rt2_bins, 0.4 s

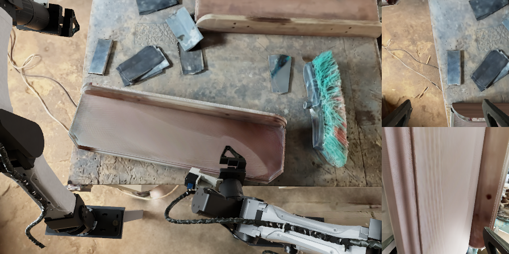R 176 -103 47, 78 6 -62, 62 -5 78, 93. L 481 346 210, 44 -6 -90, -11 -99 1, 89. Camera 52 -12 808, 28 1 -96, 5 -100 0

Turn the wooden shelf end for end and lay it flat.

0 98 121 132 128 131 118 1 127 129 129 129 128 129 12
